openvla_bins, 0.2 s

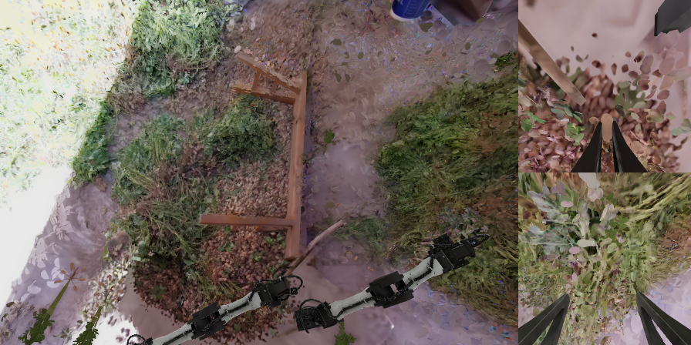R 850 333 1198, 71 -1 71, 42 81 -41, 90. L 90 595 1333, 32 40 86, 13 88 -46, 13. Camera 1520, 0 -45 -89

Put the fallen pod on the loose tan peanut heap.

128 128 128 128 128 128 245 115 117 134 137 128 108 25
